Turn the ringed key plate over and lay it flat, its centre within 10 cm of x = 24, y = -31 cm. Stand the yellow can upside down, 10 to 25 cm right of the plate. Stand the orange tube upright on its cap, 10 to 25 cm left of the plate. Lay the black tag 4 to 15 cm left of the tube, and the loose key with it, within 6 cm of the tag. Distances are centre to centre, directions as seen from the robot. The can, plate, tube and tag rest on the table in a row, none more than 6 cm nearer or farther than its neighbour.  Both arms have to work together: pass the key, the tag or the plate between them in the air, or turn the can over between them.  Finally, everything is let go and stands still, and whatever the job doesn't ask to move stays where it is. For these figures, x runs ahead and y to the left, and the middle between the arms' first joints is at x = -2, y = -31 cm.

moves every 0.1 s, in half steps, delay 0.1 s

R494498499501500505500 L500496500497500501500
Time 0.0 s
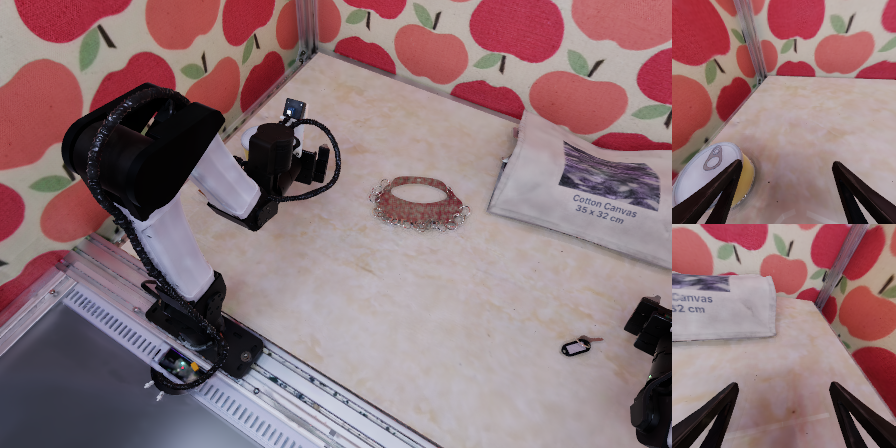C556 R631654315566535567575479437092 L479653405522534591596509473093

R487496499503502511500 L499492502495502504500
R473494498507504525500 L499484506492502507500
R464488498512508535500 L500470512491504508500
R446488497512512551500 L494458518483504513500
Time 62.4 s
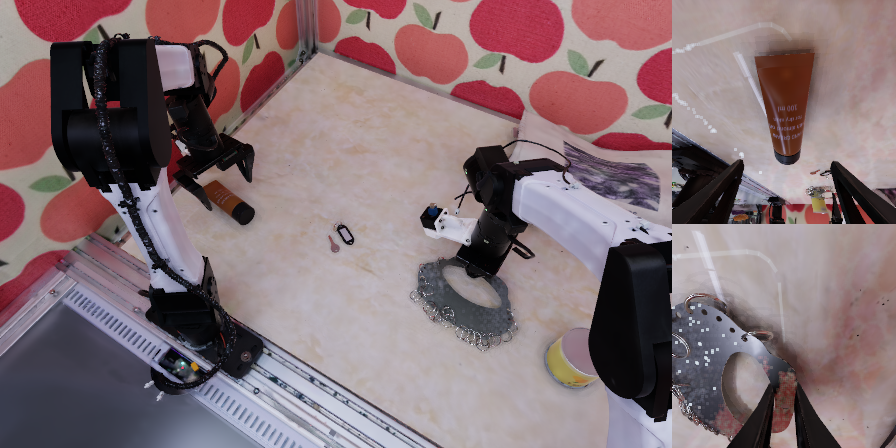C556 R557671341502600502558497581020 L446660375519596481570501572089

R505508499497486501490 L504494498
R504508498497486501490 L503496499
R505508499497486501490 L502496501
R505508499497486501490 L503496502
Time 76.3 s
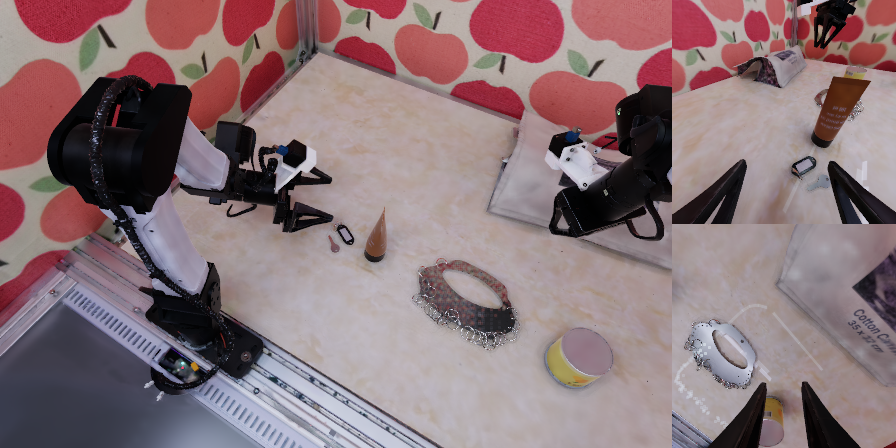C556 R585640345492597523595501531036 L493654371596526506507498400084

R502504501 L445464563508466491500
R502504501 L457468551508474493500
R500504500 L476474534509486496500
R499504502 L488478521509492496500
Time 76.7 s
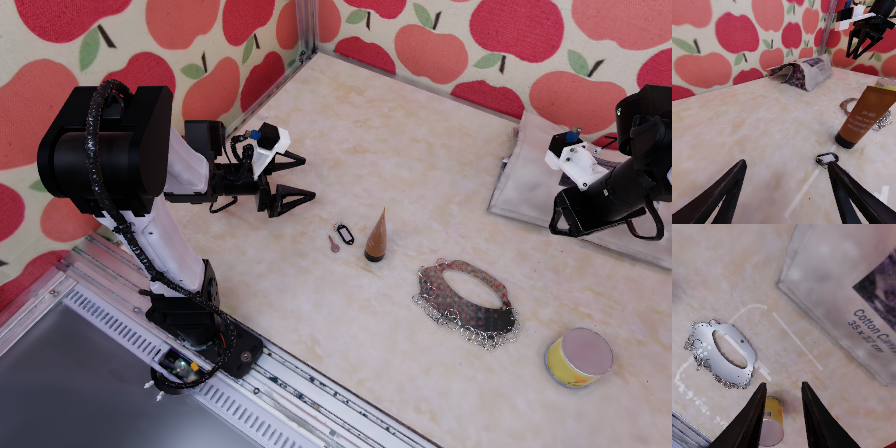C556 R585640345492597523595501531036 L484651380594523524525496403084

R499504502 L495482513510496499500
R500504500 L497484510510498499500
R502504501 L497486510510498499500
R502504501 L498488508510498499500
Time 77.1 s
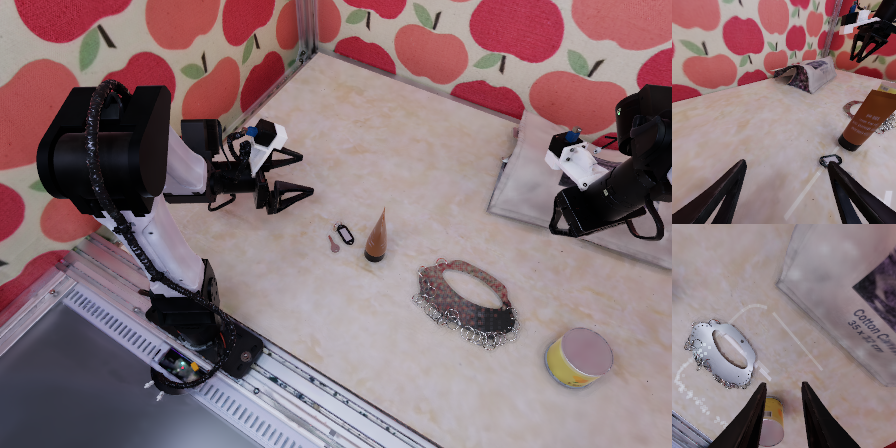C556 R585640345492597523595501531036 L483650381594522525527496404084

R500504500 L496488507509498501500
R499504502 L496490507509498501500
R499504502 L496490507509498501500
R500504500 L496490507509498501500
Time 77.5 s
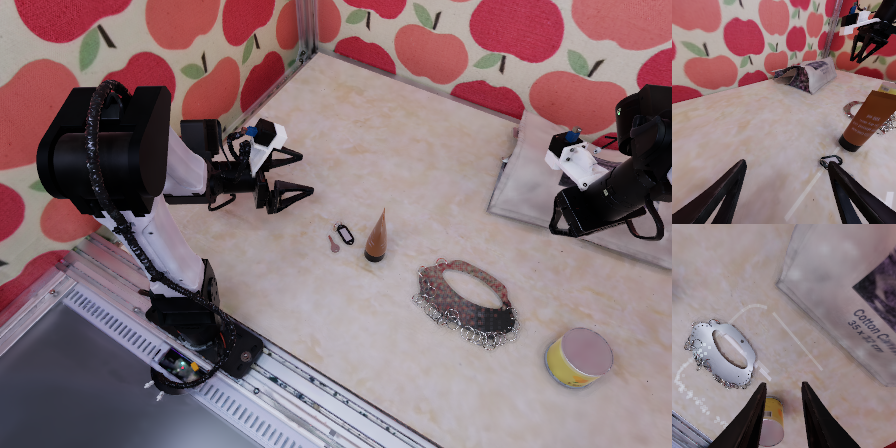C556 R585640345492597523595501531036 L483650381594522526527496404084

R502504501 L496490507509498501500
R502504501 L498488508509498501500
R500504500 L498488508509498501500
R499504502 L496490507507500500500
R499504502 L497492505506500501500
R500504500 L497492505506500501500
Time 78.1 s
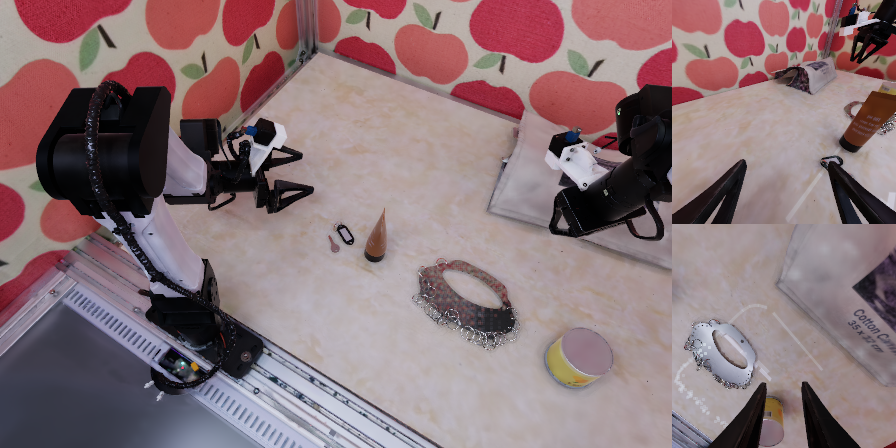C556 R585640345492597523595501531036 L483649381594521526527497404084

R502504501 L497492505506500501500
R502504501 L499492506507500500500
R500504500 L498492508507500500500
R499504502 L498492508507500500500
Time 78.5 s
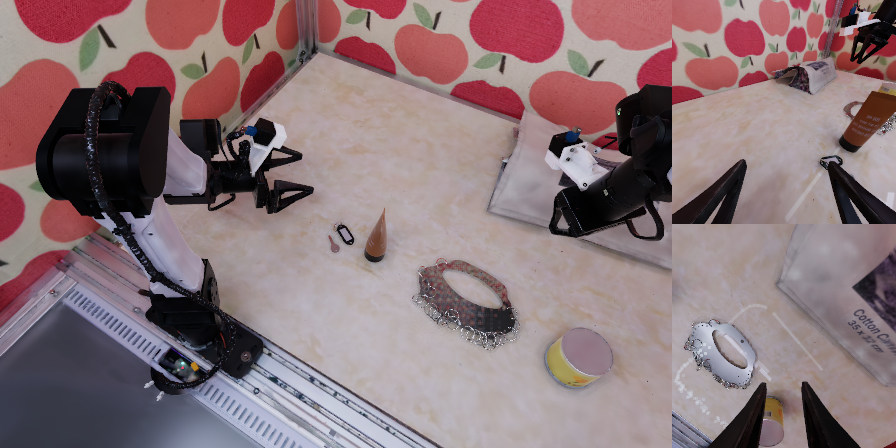C556 R585640345492597523595501531036 L483649381594521526527497404084

R499504502 L497492505506500501500
R500504500 L497492505506500501500
R502504501 L499494506506500501500
R502504501 L499492506507500500500
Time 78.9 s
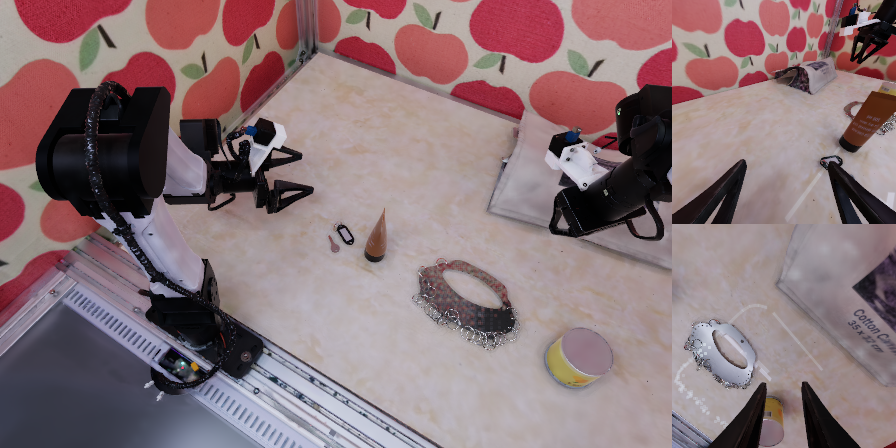C556 R585640345492597523595501531036 L483649381594521526527496404084

R500504500 L499492506507500500500
R499504502 L498492508507500500500
R499504502 L497494505506500501500
R500504500 L497494505506500501500
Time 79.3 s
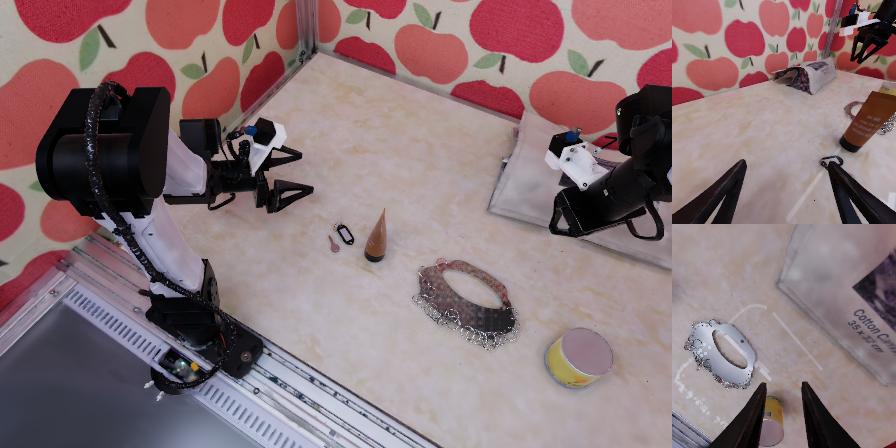C556 R585640345492597523595501531036 L483649381594521526527497404084

R502504501 L497494505
R502504501 L499494506506500501500
R500504500 L499494506506500501500
R499506502 L499494506506500501500
R500504500 L497494505506500501500
R502504501 L497494505506500501500
R502504501 L499494506
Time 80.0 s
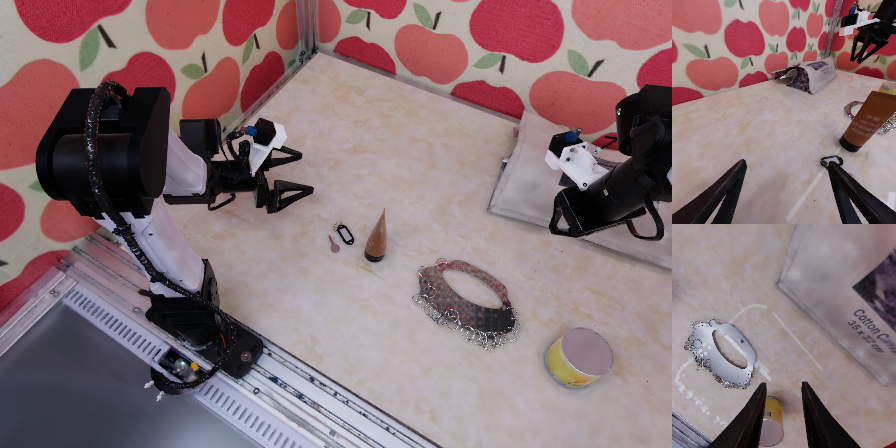C556 R585640345492597523595501531036 L483649381594521526527497404084

done
